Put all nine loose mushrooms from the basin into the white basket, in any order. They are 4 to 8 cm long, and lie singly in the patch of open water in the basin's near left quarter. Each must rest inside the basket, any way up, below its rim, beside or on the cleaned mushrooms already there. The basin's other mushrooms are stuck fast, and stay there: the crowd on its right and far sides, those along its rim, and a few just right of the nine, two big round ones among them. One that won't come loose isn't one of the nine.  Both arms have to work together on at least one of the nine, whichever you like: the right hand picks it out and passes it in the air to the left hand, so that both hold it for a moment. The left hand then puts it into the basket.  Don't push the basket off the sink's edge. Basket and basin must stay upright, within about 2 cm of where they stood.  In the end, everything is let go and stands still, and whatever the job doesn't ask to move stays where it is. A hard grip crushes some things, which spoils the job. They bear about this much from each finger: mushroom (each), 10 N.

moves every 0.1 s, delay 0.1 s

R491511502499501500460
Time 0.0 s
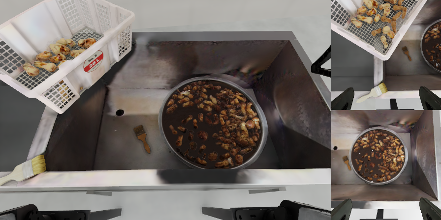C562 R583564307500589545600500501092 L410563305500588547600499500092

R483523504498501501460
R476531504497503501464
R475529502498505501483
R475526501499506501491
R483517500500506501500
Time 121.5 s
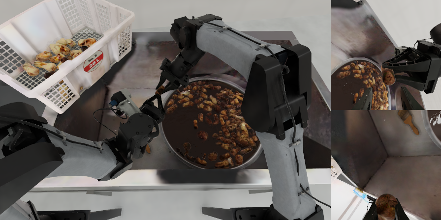C562 R496625335444580478580546462021 L493620326526525593555417507041

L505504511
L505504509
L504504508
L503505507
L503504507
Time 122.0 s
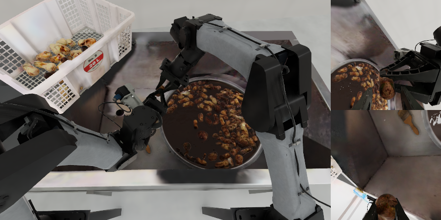C562 R496625335444580478580546462021 L495621331526524593554416506041

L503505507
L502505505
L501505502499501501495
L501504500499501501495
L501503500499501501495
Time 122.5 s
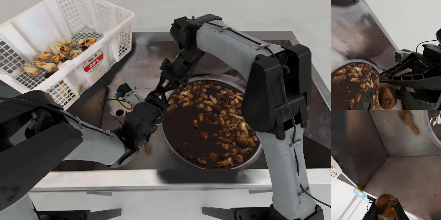C562 R496625335444580478580546462021 L495622333527524593554416506038

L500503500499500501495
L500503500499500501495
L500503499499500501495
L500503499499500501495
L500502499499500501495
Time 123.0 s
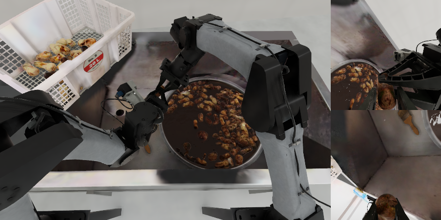C562 R496625335444580478580546462021 L496622333527525593555416506029

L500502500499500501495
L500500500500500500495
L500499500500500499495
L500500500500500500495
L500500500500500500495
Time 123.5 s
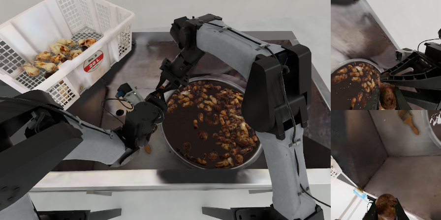C562 R496625335444580478580546462021 L496622333527526593555417507021

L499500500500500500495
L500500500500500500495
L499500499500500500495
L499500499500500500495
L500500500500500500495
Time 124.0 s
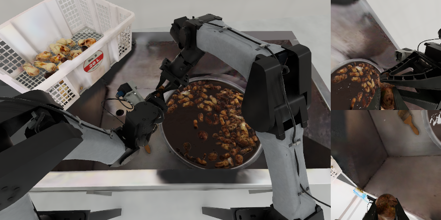C562 R496625335444580478580546462021 L496622333527526593555417507017

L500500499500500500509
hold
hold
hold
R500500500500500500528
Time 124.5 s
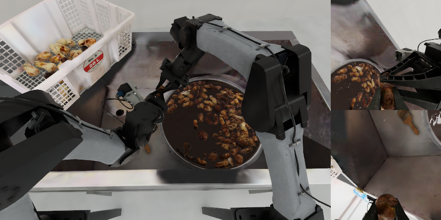C562 R496625335444580478580546462021 L496622333527526593555417507017

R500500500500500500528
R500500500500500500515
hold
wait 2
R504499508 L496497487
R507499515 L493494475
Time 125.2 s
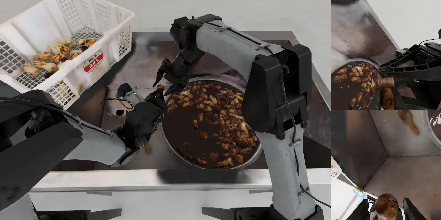C562 R496625334444580477580546462048 L495623333527526593556417507017

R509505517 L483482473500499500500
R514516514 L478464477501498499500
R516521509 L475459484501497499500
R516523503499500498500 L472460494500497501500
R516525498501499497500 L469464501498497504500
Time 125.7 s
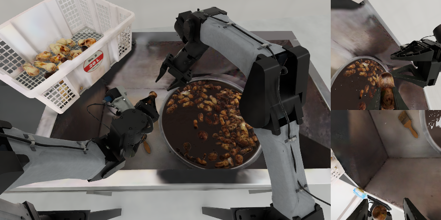C562 R499623339443580479580547464048 L488617323527531591560420509017

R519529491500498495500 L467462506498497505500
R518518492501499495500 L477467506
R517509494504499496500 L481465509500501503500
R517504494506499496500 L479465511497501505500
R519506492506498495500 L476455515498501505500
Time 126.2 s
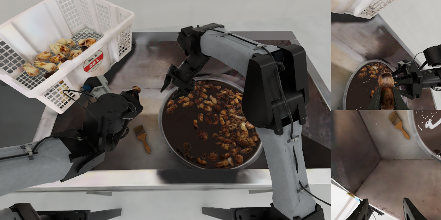C562 R503634336448582476583543465048 L475610324520542589567429519017

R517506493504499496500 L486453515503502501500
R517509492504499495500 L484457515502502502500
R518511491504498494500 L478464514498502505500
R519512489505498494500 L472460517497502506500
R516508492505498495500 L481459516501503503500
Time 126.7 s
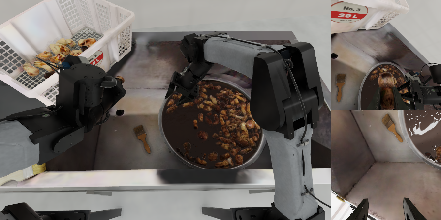C562 R507639332452585478586541470049 L464601328514552584574438526017

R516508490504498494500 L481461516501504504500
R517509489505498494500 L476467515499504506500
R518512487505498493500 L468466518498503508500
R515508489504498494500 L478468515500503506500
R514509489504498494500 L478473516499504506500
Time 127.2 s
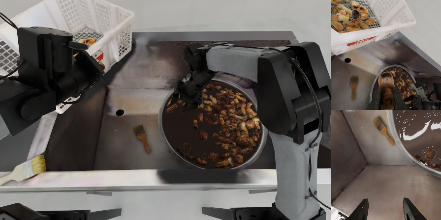C562 R512645328458589481589536474049 L452592334509559580579446530017

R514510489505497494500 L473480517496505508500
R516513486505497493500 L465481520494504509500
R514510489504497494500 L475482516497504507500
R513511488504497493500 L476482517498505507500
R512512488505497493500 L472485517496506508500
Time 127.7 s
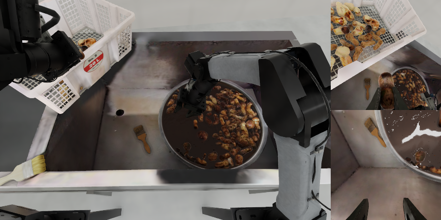C562 R517651324464592483592532478049 L439587340504567574584457534017

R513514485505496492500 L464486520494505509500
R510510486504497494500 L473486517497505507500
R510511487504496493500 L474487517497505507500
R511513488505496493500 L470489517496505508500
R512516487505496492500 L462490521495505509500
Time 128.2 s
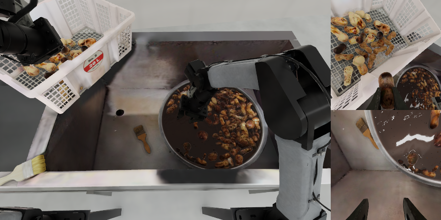C562 R520657321470595486595527483049 L426585345500575566588469535017

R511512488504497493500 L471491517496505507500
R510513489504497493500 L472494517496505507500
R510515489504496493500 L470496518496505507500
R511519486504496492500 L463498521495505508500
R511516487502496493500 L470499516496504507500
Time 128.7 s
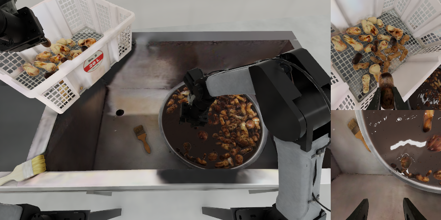C562 R522663318477597490597522488049 L412586352495581558592481534017

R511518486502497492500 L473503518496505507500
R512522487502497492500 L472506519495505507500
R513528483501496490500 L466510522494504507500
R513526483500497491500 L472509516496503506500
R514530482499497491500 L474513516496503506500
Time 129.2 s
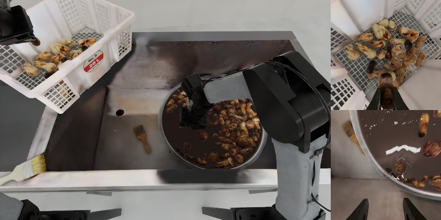C562 R524667317482598496598517493049 L400591359492586550594491532017

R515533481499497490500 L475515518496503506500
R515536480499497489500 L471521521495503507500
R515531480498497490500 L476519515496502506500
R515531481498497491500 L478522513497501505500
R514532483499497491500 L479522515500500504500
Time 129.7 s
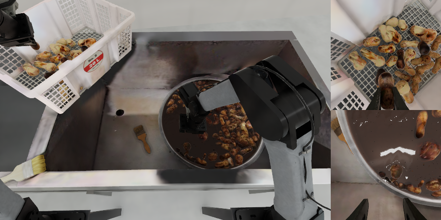C562 R525675315489599498599511497049 L393601365490589544596497528017

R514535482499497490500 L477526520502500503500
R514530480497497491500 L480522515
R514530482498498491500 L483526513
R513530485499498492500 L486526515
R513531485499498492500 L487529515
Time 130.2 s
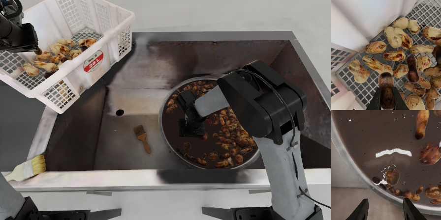C562 R526683314494600500600506500049 L386612371488589545596499528017

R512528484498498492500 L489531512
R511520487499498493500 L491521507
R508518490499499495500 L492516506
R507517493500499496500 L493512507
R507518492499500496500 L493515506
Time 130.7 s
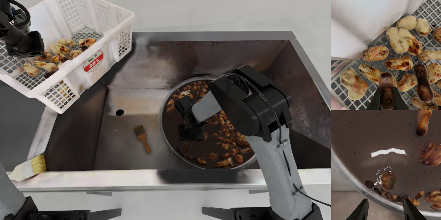C562 R528689312498600499600502502049 L384621374488589545596500527017

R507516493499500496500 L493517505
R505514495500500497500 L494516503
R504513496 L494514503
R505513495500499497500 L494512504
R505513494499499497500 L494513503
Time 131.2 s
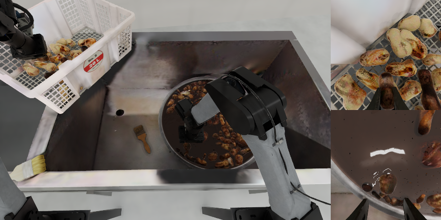C562 R528692312499600499600501502049 L384625376488588545596500527017

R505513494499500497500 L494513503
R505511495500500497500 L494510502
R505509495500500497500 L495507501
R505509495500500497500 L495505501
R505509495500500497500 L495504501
